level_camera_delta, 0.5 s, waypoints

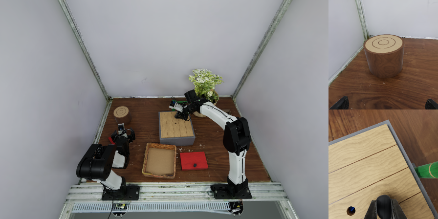R 83 728 561, -55 80 25, 36 -5 93, 20. L -281 765 467, -27 21 94, 96 9 25, 94. Camera 873, -1 76 65, 100 1 0

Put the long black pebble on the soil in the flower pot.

R634413546538588519484 L500500500
